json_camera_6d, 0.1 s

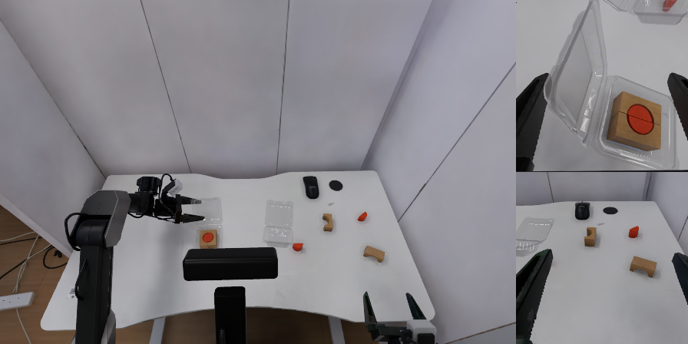R 300 292 605, 2 -70 72, 100 2 0, 92. L -207 132 920, 92 11 38, 30 46 -84, 88. Camera 891, 0 -66 -75
{"right": {"position": [0.300, 0.292, 0.605], "rotation": [0.015, -0.718, -0.696, 1.000, 0.022, -0.001], "gripper": 0.092}, "left": {"position": [-0.207, 0.132, 0.920], "rotation": [0.267, -0.882, -0.389, 0.295, 0.459, -0.838], "gripper": 0.088}}

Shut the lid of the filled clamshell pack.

{"right": {"position": [0.300, 0.292, 0.605], "rotation": [0.015, -0.718, -0.696, 1.000, 0.022, -0.001], "gripper": 0.092}, "left": {"position": [-0.202, 0.138, 0.891], "rotation": [0.307, -0.872, -0.381, 0.310, 0.470, -0.826], "gripper": 0.088}}
